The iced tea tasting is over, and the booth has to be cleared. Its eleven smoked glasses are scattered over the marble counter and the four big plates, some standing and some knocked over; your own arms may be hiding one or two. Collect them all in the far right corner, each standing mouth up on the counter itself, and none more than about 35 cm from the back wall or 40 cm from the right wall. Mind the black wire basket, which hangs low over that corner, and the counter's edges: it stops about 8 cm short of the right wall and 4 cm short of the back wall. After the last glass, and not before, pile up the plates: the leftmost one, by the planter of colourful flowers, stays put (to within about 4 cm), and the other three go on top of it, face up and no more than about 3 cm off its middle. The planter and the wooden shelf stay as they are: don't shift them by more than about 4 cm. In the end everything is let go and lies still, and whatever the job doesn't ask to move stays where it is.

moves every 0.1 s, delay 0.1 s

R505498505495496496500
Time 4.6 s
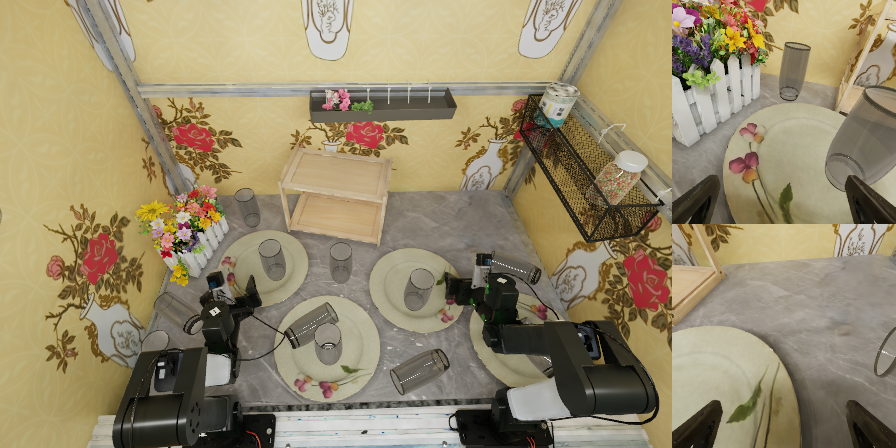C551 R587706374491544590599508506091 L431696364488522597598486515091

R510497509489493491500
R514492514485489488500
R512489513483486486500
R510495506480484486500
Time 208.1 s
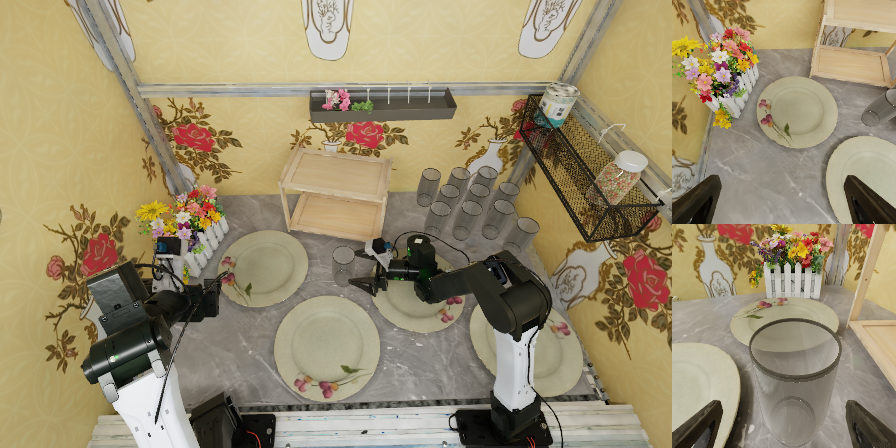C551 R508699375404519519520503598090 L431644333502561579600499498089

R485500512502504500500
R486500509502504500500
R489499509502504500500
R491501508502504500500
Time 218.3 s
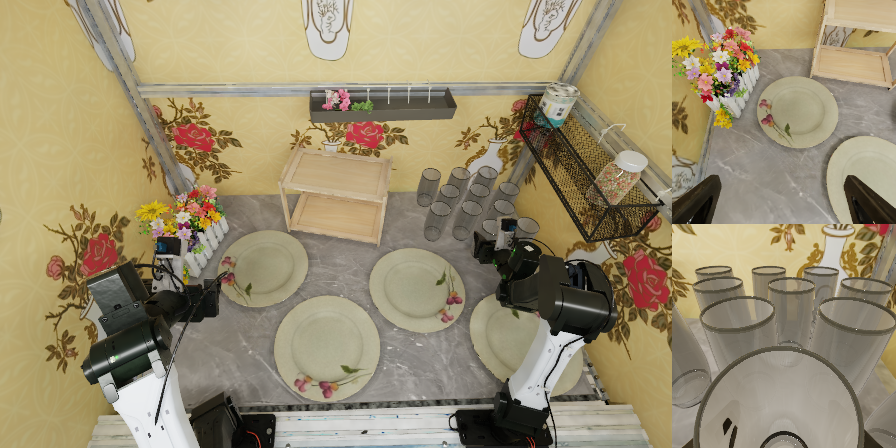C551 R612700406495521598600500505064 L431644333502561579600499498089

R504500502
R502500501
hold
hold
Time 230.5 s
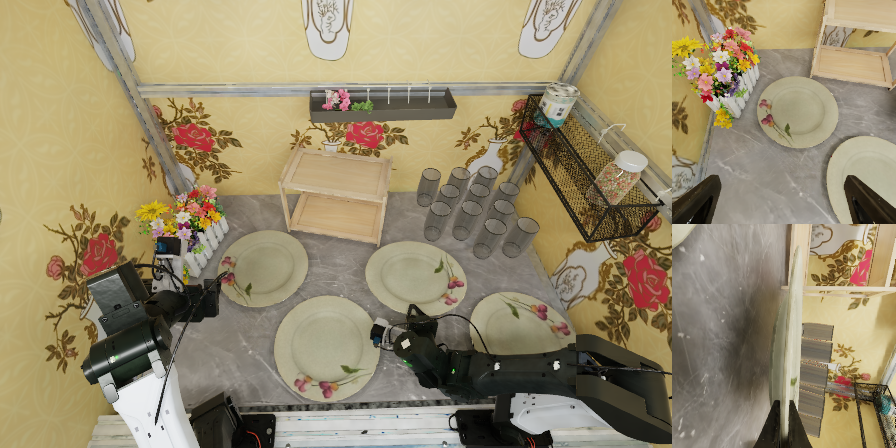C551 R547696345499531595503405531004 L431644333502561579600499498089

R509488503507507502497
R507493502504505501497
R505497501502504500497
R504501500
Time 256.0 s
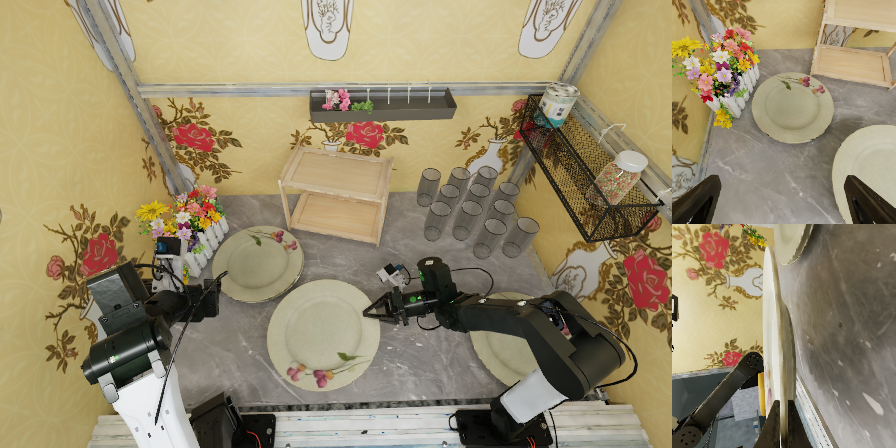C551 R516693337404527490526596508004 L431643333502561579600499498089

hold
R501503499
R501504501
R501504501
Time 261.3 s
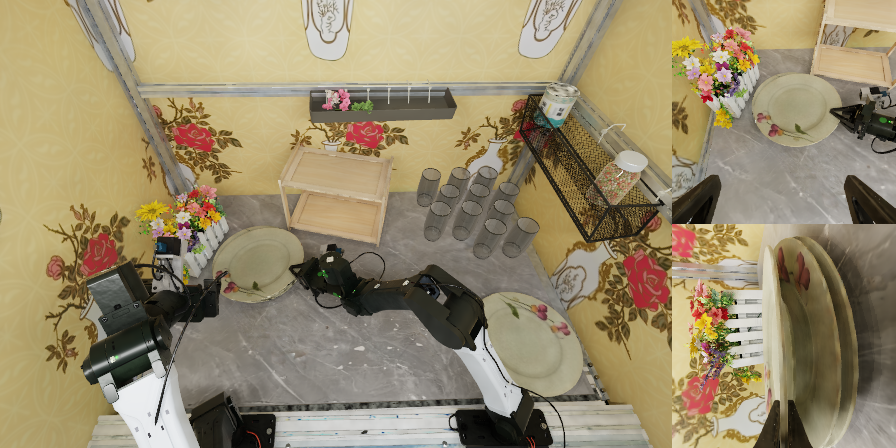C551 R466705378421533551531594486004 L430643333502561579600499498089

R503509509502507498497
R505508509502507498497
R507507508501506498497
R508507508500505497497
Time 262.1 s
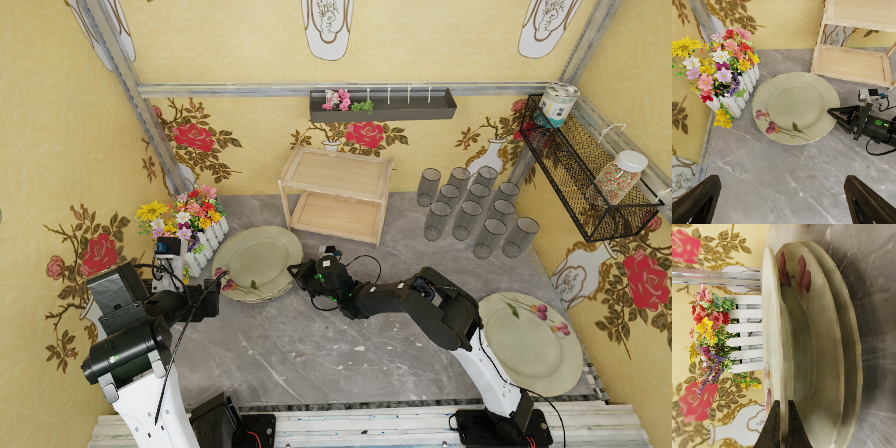C551 R465706378423532556530595488004 L430643333502561579600499498090

R504505502
R504506501
R503505501
R503505501
R503505501
R503505501
R503505501
R503505500
R502505500
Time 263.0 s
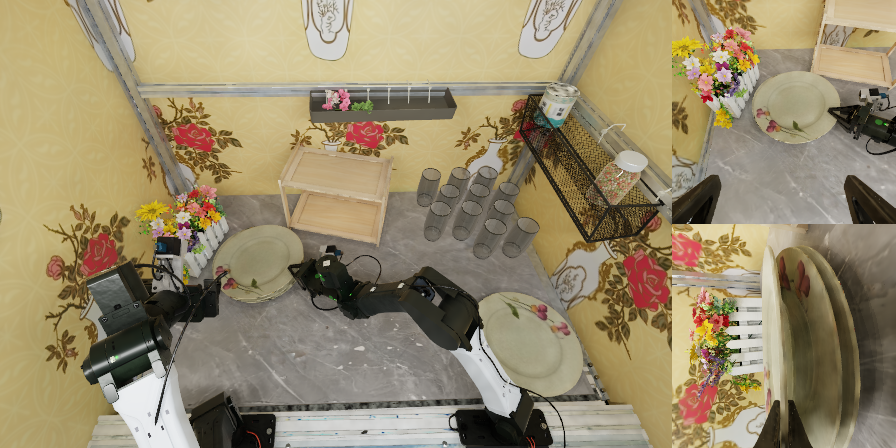C551 R465706379424532557530595488004 L430643333502561579600499498090

R501505499
R501504499
R501504499
R501504499
R501504499
R501504499
R501504499
R501504499
R501504499
R501504499
R501500498498500496528
R502497497497500493528
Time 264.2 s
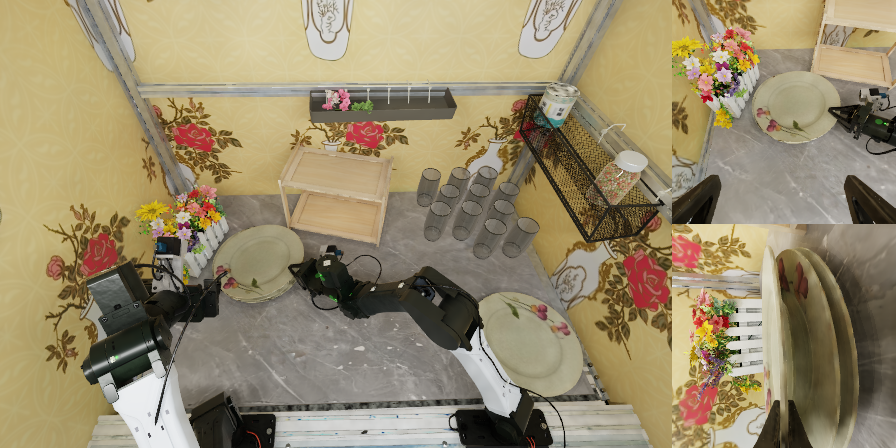C551 R466708379425535557532593485012 L430643333502561579600499498090

R499488496497499491520
R495481494497497490500
R494483491496495487500
R493484489495494486500
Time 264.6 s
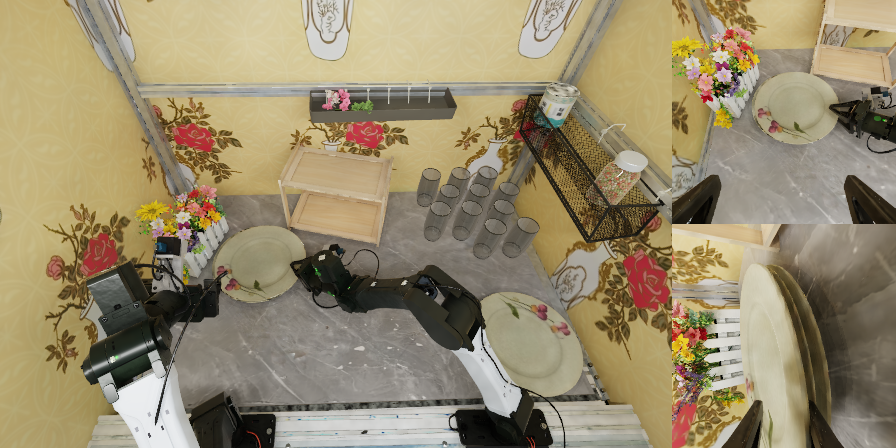C551 R468709381433548557544587478031 L430643333502561579600499498090

R492486488495494486500
R492487487495494487500
R491488487496494489500
R489489488497494491500
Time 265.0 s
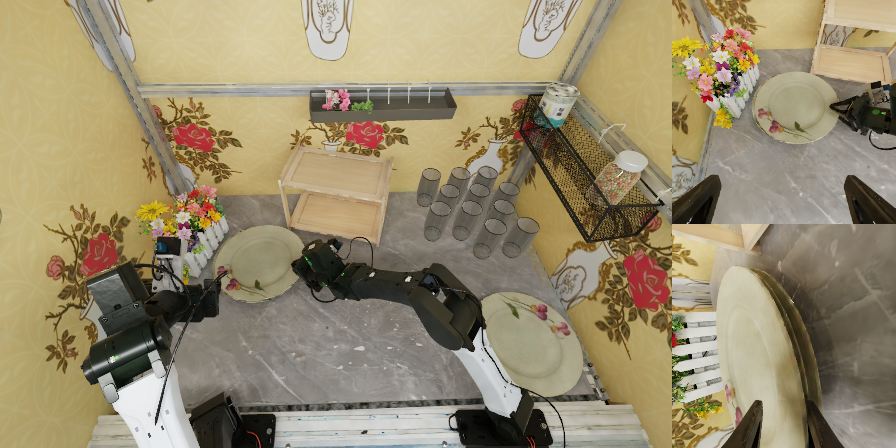C551 R470709381444563553559576472031 L430643333502561579600499498090

R486489490499494496500
R483491490500494500500
R481492490501493503500
R480493490501493505500
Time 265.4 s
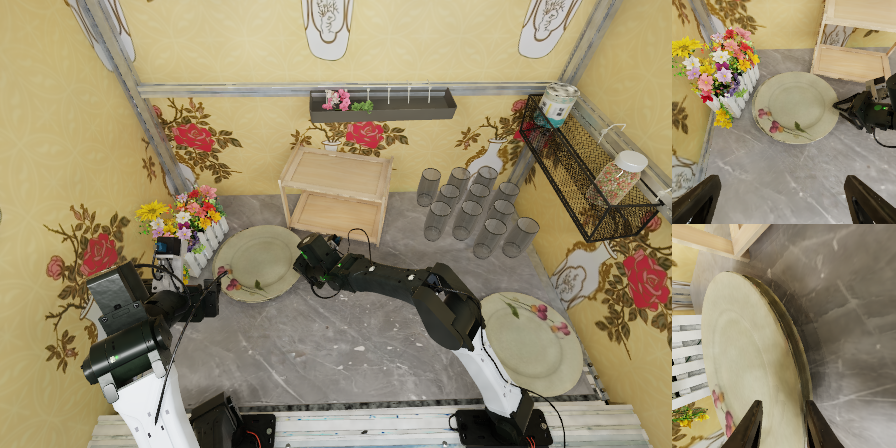C551 R472708381450569552564570469032 L430643333502561579600499498090

R480493490502493505500
R479493490502493505500
R480494491501494506500
R482493493501494506500
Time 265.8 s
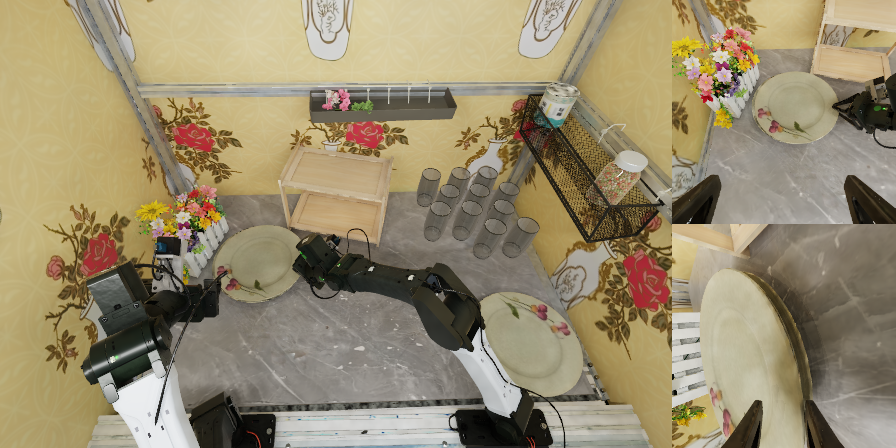C551 R470709380449569551566570471032 L430643333502561579600499498090

R486491496501496505500
R492490500502498505500
R495489503502500504500
R496489504502500503500
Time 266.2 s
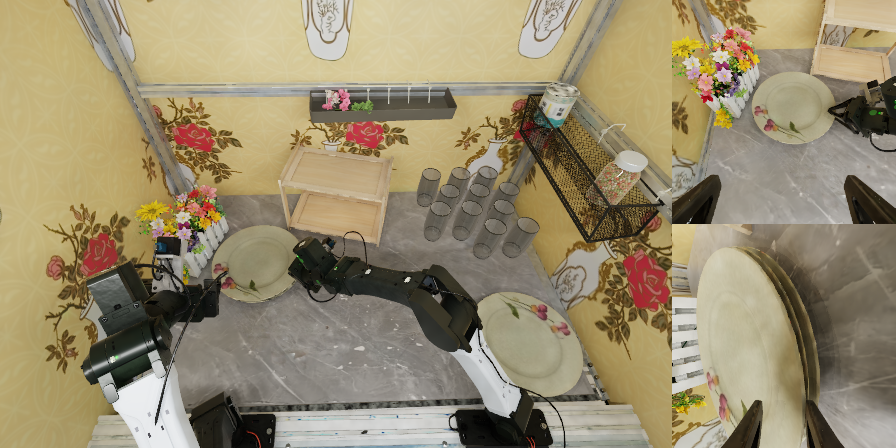C551 R468709378445568548565571473032 L430643333502561579600499498090

R498490504502501503500
R498491504502501502500
R499492503
R500493503
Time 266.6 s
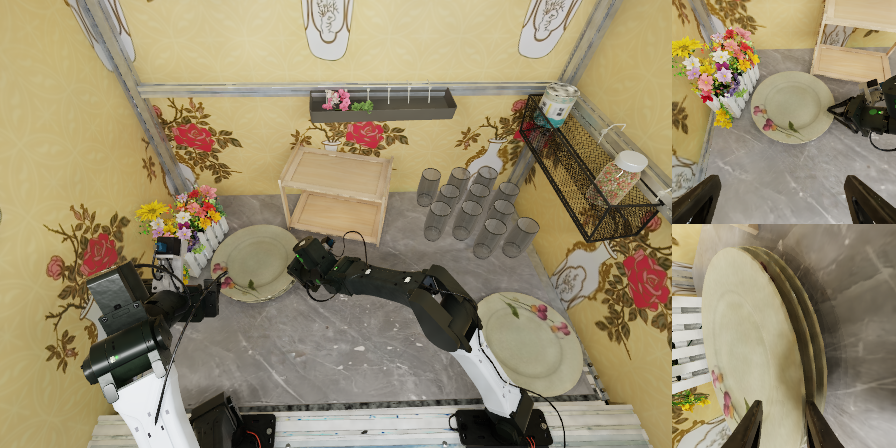C551 R467708378444567548564572474032 L430643333502561579600499498090

R500494502
R500495502
R500495502
R501496502
R501497501
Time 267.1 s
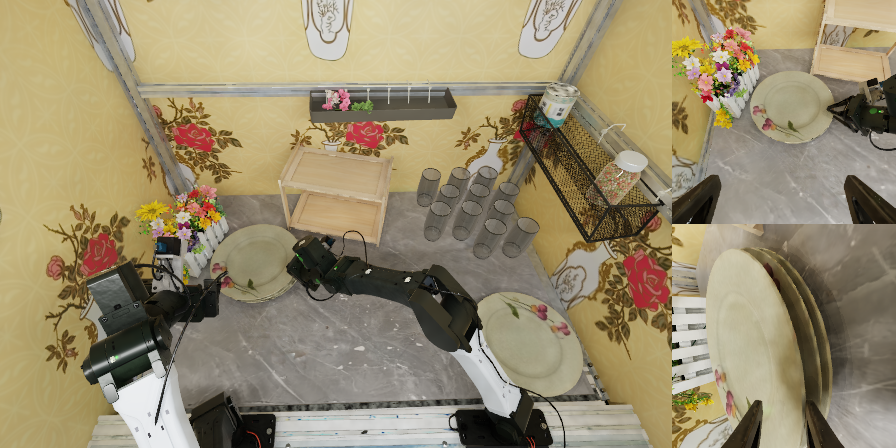C551 R467707379444567549563573474032 L430643333502561579600499498090

R502499501
R502498501
R501499500
hold
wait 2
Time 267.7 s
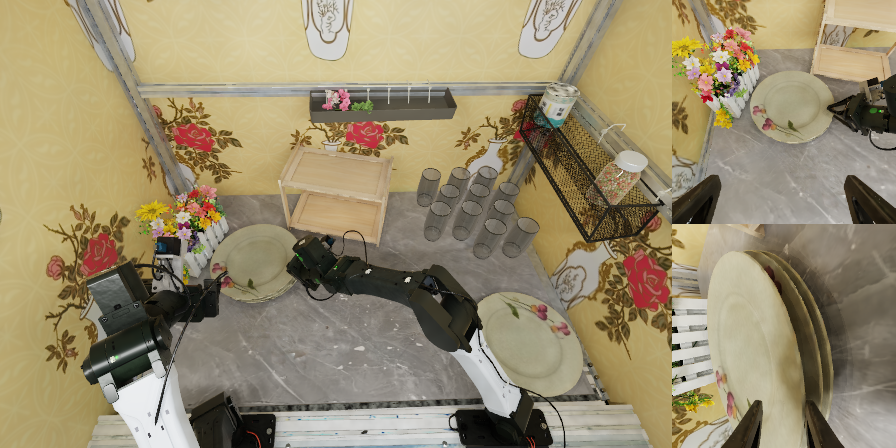C551 R467707379444566549563573474032 L430643333502561579600499498090

R515497494
R528495488
R529495488
R531490485499499498500
R537496485498499494500
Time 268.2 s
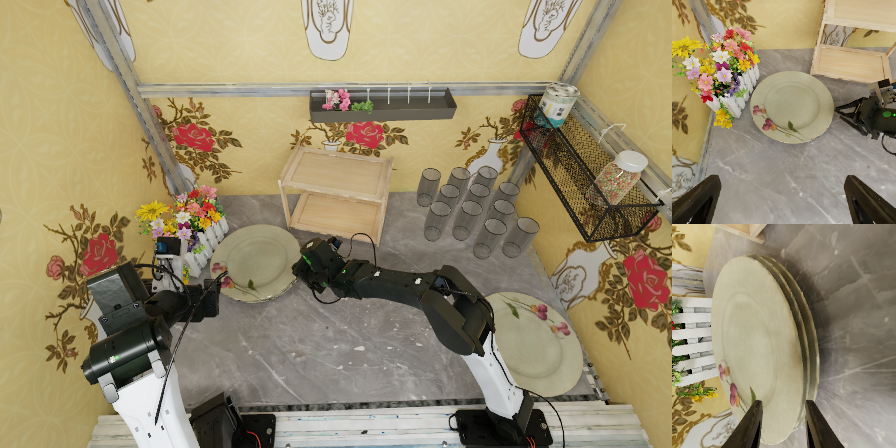C551 R471700376441562552560576476032 L430643333502561579600499498090

R548508478495498489500
R542516480495498488500
R543521477494497482500
R546527472493497477500
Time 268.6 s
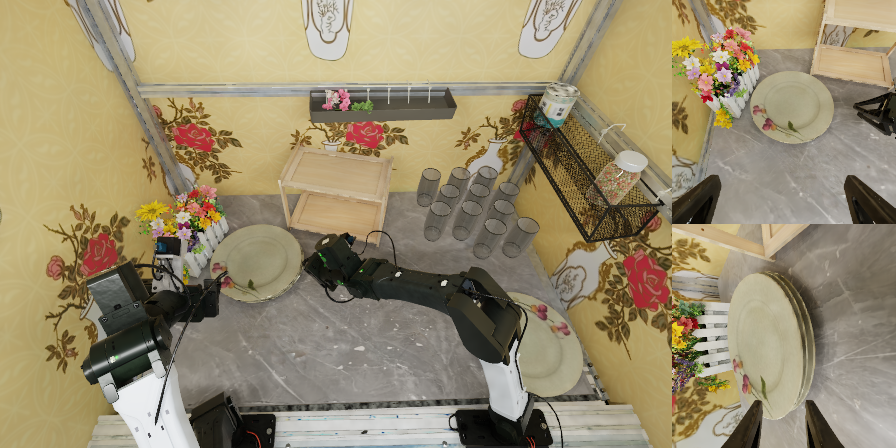C551 R480694373442562553561576478032 L430643333502561579600499498090

R546531471492497475500
R552533468491497471500
R555534466491497468500
R550536469491497471500
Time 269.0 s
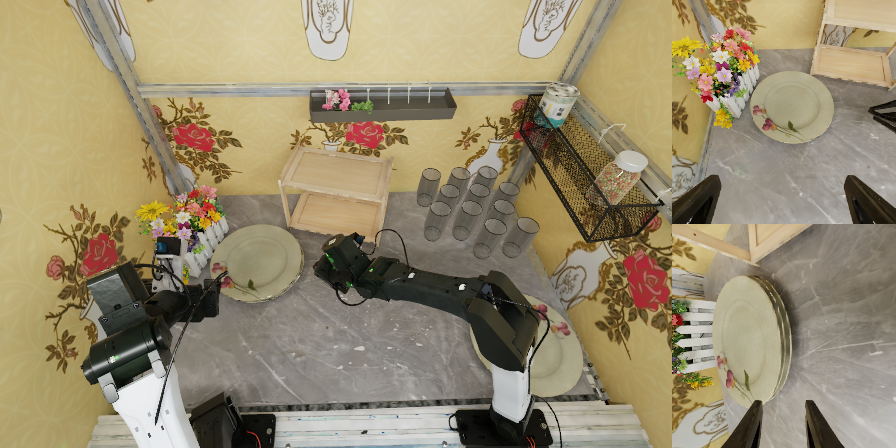C551 R490693368452571552572566478032 L430643333502561579600499498090

R553536466491496469500
R555536463491496467500
R550535466491496470500
R553533465491496468500
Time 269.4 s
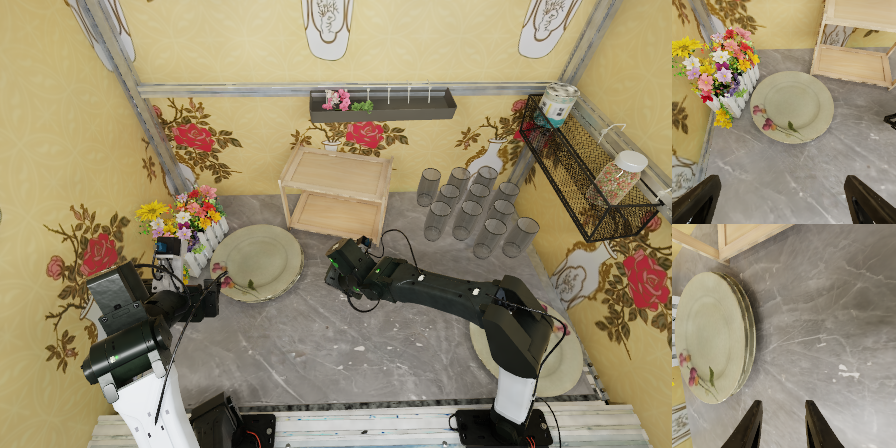C551 R499695363465579550584551478032 L430643333502561579600499498090

R556532465491496467500
R563532461490496464500
R566530459490496462500
R568529459490496461500
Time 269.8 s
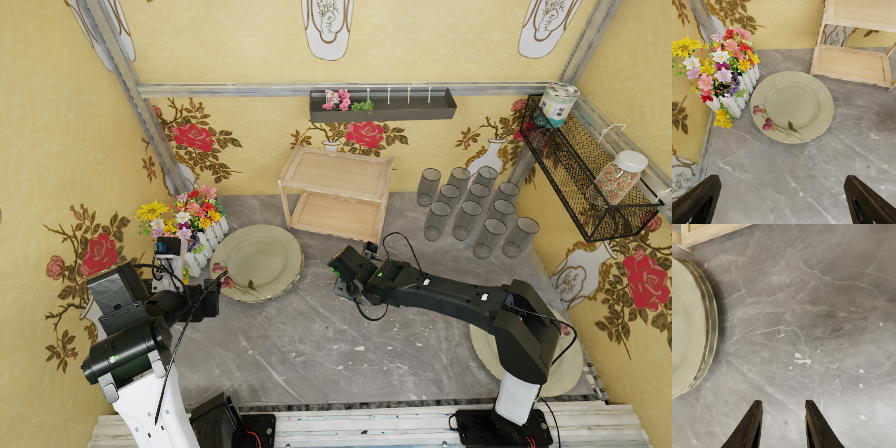C551 R509697356481586548593532480032 L430643333502561579600499498090

R570527459490495461500
R572526459490495460500
R573524460490495460500
R572521461491495460500
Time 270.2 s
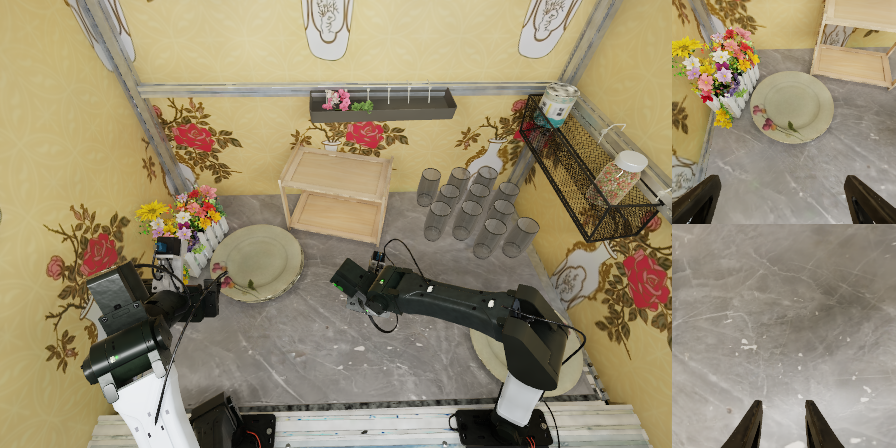C551 R520700349501589545598508483032 L430643333502561579600499498090

R573519461491495460500
R573516461490495460500
R574513462491495460500
R574510463491495459500
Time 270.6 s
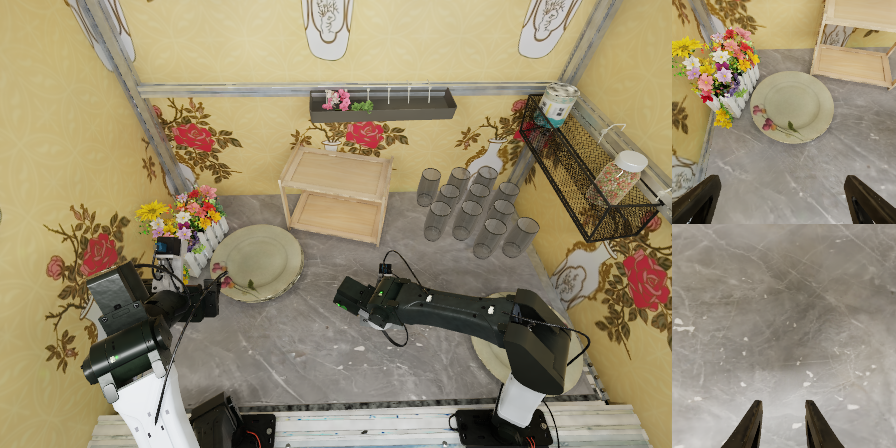C551 R532703341521587544598483487032 L430643333502561579600499498090

R575508463491495459500
R575505465491495459500
R575503465491495459500
R575499466492495459500
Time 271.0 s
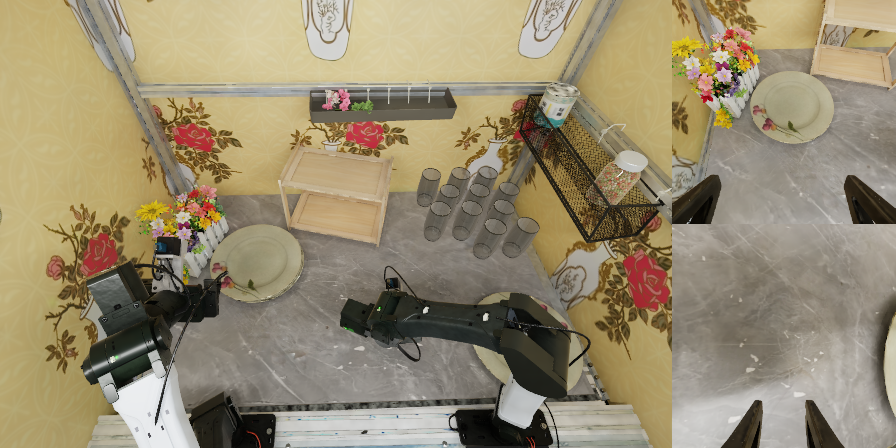C551 R545706334540581543591458494032 L430643333502561579600499498090

R574496467492495459500
R574494468492495459500
R571492470492496460500
R560490476493497465500
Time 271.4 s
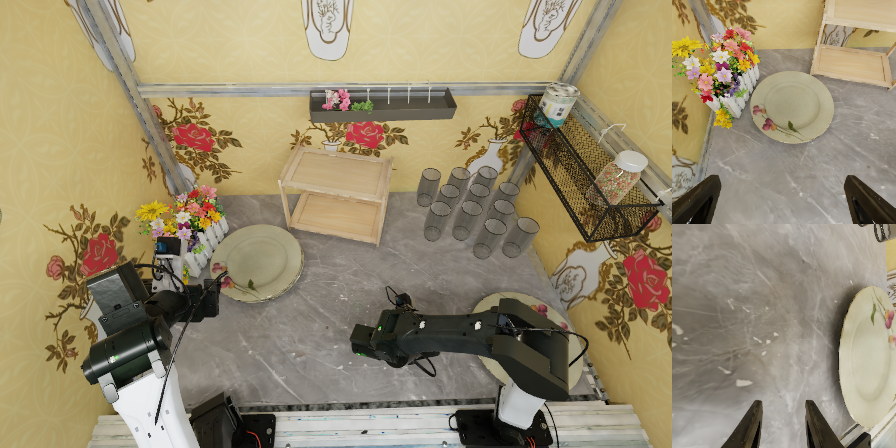C551 R559708326557570543578437500032 L430643333502561579600499498090

R555488479494497467500
R552487481494498468500
R552488480493498468500
R549487482493498469500
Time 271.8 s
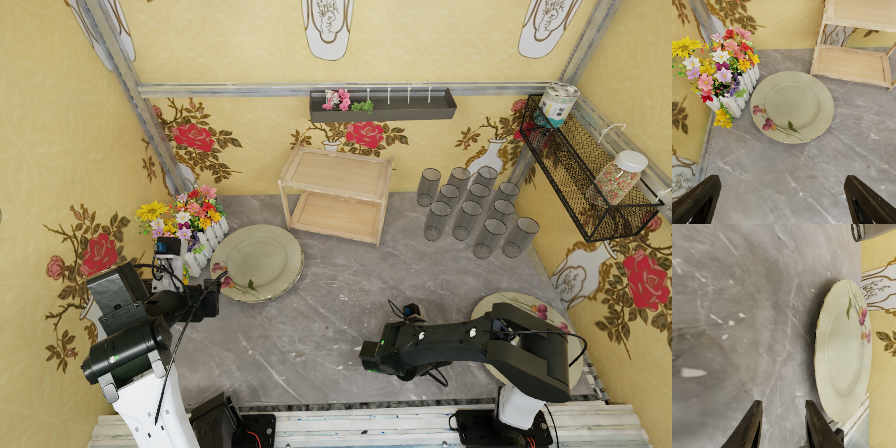C551 R566708323564563544570428502032 L430643333502561579600499498090

R544486484493498471500
R541485486494498472500
R539484486494498472500
R540483487494498472500
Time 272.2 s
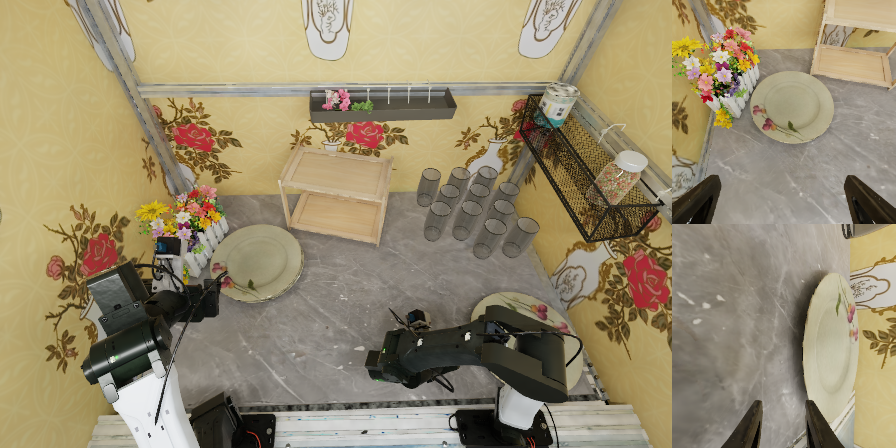C551 R570709321567559545564424503032 L430643333502561579600499498090

R540483487494499472500
R540482487494499472500
R537481488494499474500
R535480489494499475500
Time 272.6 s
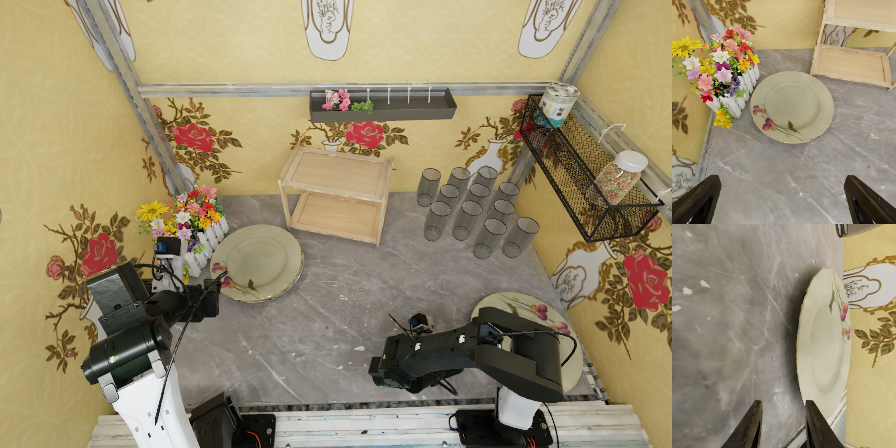C551 R573710320570555545560420504032 L430643333502561579600499498090

R532480491494499476500
R531480491494499477500
R531480491494499477500
R531480491494499477500
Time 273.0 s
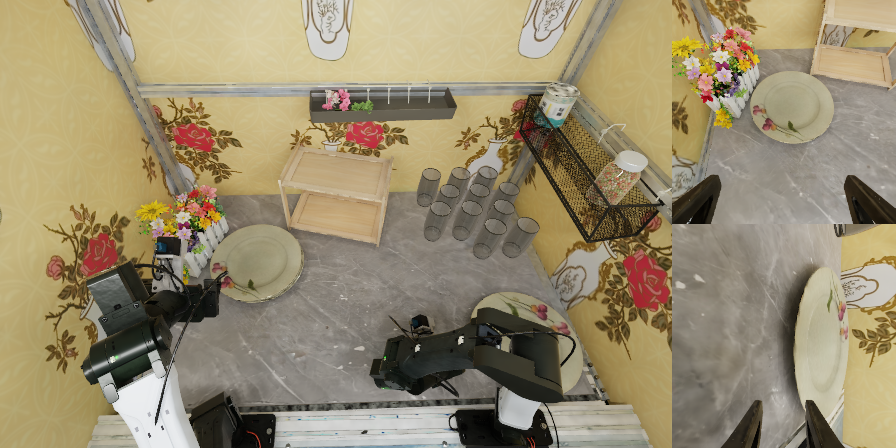C551 R574710319571554545558419505032 L430643333502561579600499498090

R527481492494500479500
R520481494495500483500
R515483496496500487500
R512485496497500490500
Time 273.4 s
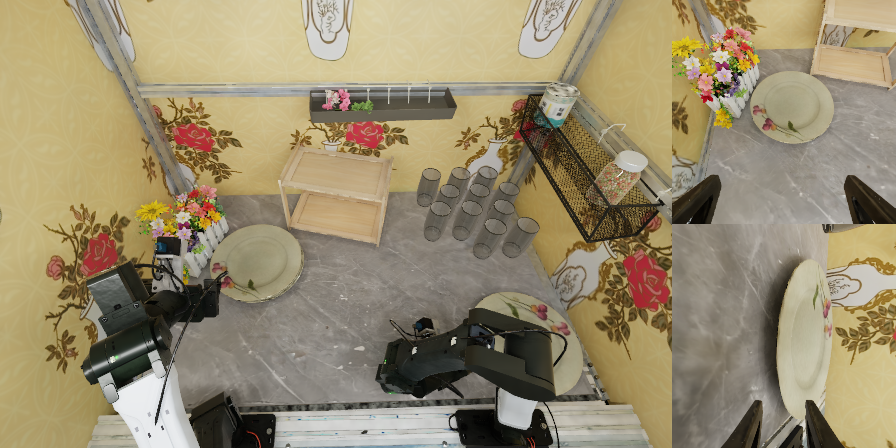C551 R578708318577547544549413507032 L430643333502561579600499498090

R509488497498500492500
R506491498498500495500
R504495499499500497500
R502498499
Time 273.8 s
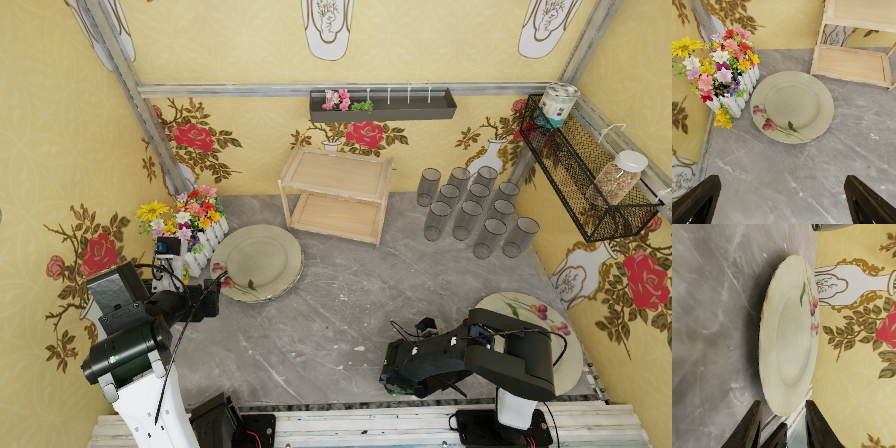C551 R580705318580542543543410509032 L430643333502561579600499498090

hold
hold
hold
hold
R507513503500500501514
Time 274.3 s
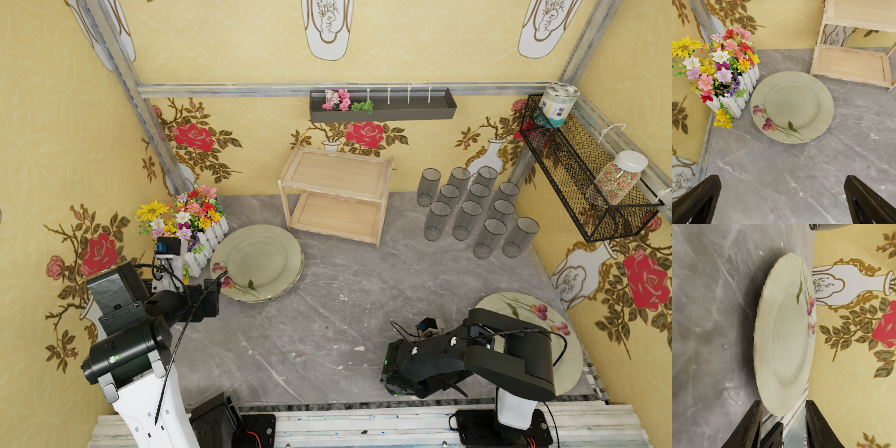C551 R581704317580542543542410509032 L430643333502561579600499498090

R514525507500500501514
R512526507500500501508
R510526511
R508524513501499505500
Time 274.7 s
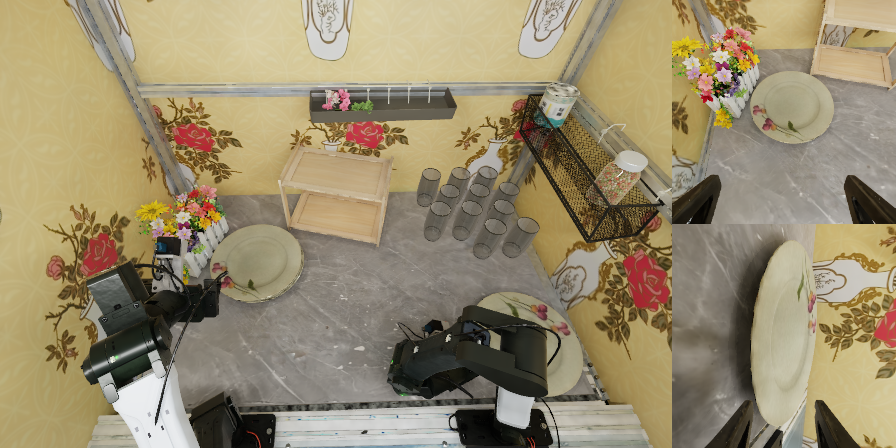C551 R586709318581539543539409509046 L430643333502561579600499498090

R507519511500499504500
R508514512500498503500
R506511513501497503500
R509509513501498503500
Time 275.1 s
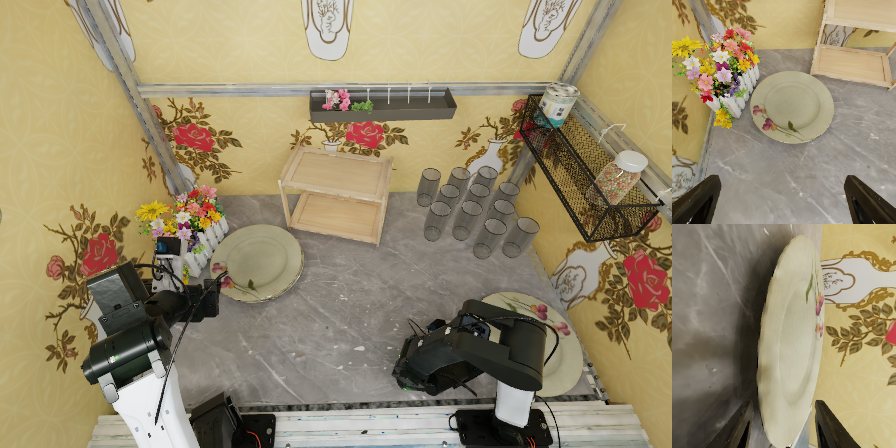C551 R591713320582540542540409510046 L430643333502561579600499498090

R504507511501498504500
R501506511502498505500
R500505511502498504500
R503504510501498504500
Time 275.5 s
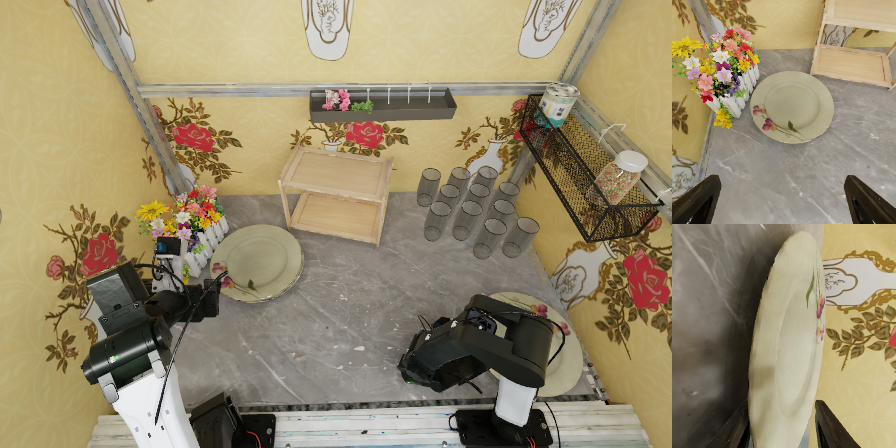C551 R594714322582540542540409510046 L430643333502561579600499498090

R503504510501498503500
R503503510502498504500
R502504510502498503500
R500503508502498503500
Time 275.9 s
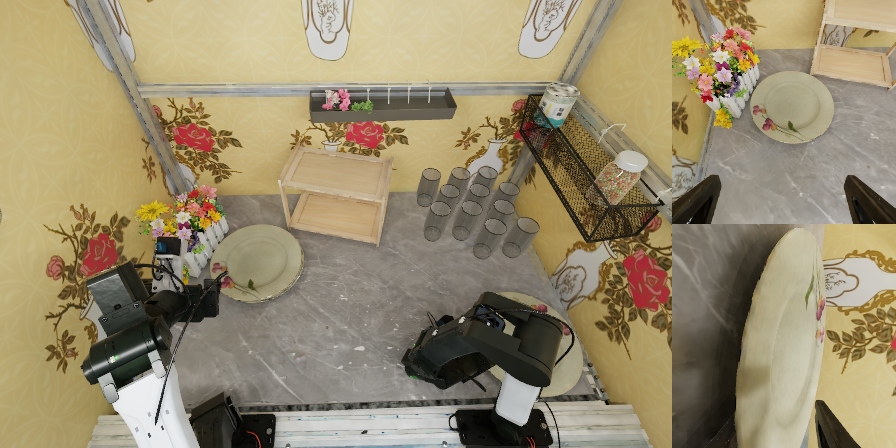C551 R596714323581541541540409511046 L430643333502561579600499498090

R497503507502498503500
R496502507502499503500
R496502506502499504500
R496502506503499504500
